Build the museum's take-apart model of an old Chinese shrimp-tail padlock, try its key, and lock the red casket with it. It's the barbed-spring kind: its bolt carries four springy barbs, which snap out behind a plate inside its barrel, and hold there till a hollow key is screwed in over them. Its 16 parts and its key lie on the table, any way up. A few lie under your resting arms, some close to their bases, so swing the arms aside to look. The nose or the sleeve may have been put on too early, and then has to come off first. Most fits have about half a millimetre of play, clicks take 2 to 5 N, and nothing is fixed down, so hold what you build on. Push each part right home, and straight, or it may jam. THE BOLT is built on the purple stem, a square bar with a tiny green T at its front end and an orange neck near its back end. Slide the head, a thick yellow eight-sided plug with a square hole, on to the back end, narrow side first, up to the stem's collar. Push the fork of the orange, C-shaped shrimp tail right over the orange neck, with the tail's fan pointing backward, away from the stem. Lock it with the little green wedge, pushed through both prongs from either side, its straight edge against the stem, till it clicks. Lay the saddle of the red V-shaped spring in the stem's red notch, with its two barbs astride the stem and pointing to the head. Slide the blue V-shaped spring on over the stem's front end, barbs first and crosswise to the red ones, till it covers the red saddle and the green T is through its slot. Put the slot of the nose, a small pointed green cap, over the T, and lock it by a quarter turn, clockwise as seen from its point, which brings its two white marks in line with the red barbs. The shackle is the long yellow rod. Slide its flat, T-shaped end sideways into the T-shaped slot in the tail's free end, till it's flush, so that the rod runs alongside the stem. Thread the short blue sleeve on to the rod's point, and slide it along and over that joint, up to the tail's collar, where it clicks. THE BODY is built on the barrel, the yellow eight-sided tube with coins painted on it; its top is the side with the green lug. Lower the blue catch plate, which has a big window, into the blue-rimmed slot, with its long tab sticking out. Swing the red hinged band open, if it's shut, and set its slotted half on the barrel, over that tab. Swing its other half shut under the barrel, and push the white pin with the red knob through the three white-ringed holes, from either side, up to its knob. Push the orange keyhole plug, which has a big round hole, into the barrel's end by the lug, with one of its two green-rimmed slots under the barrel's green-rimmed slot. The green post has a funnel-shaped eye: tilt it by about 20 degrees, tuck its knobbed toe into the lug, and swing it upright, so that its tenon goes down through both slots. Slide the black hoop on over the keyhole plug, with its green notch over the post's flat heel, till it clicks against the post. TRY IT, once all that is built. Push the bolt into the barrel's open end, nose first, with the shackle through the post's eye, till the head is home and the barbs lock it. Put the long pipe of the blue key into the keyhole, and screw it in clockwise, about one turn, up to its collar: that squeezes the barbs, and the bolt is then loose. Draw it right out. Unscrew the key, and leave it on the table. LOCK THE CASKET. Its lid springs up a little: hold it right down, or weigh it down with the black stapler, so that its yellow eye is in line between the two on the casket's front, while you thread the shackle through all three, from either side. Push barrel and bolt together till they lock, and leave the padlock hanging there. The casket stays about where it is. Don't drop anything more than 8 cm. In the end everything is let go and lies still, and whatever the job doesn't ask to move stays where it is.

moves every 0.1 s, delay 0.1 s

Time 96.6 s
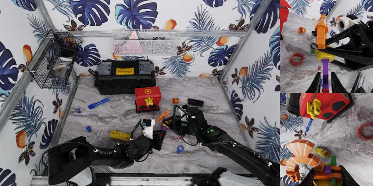C551 R531683348437559550563577488040 L527684337572523565564442450022

R528499522500512500490 L465534472498506529500
R530499522500513500490 L473544483498508538500
R519499514500508500490 L478558494496510547500
R510499507500504500490 L477563496494513552500
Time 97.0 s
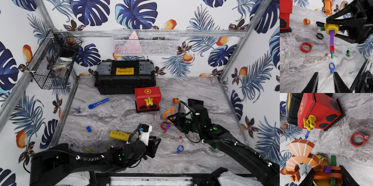C551 R539683353443560557561577481040 L520690329569540560572457446028

R504499503 L469559494491515552500
R503499502 L462556489488517552500
R503499502 L453549482484519550500
R502499502 L448543477480520549500
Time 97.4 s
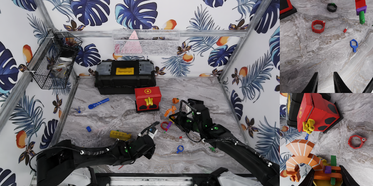C551 R540683354444560558561577480040 L513704329549573548577490437028

R502499501 L441533471476520547500
L436524466473521546500
L432511460469521544500
L429501456466520543500
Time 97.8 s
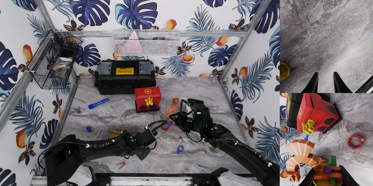C551 R541683354445560558561577479040 L500712324520595525564507424028

R500498500 L437491458466518536500
R500498501 L444483461467516531500
R499498501 L453497467473510523500
L461513473480505518500
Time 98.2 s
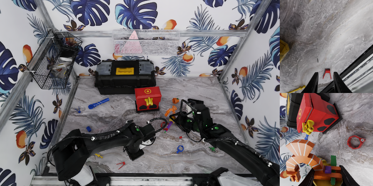C551 R541683355445560558561577479040 L487709317492600499549503413028

L470516478486502513500
L478511484490501510500
L486503489494500506500
L488501492495499505500
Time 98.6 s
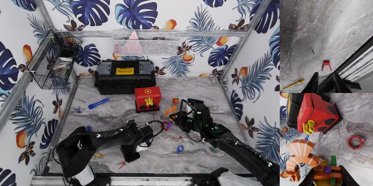C551 R541683355445560558561577479040 L481712313483598490545499411028

L488501492495498505500
L488501492495498506500
L489501492496499505500
L491502493497499504500
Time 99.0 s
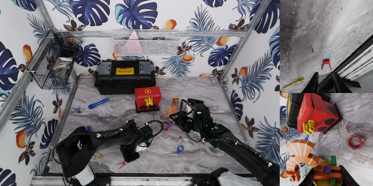C551 R541683355445560558561577479040 L480712312481597488545498411028

L494501495498499503500
L498500498
hold
hold
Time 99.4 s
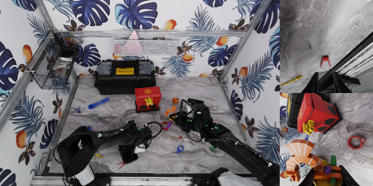C551 R541683355445560558561577479040 L478713311478596485545497411028

L502499501
L502499501
L502499501
L502500501
L502499501
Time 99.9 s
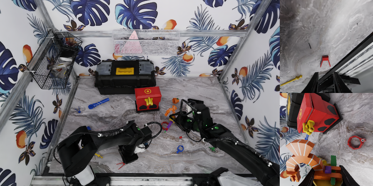C551 R541683355445560558561577479040 L478713311478596485546497411028

L502499501
L502500501
L502500502
L502499502
L502500501
L501500501
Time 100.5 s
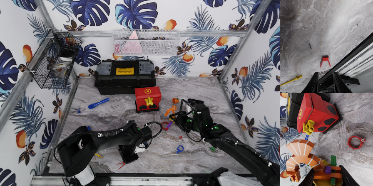C551 R541683355445560558561577479040 L478713311478596485546497411028

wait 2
L499507499500501502500
L497514498500501504500
L496519498500501506500
L495521498500501506500
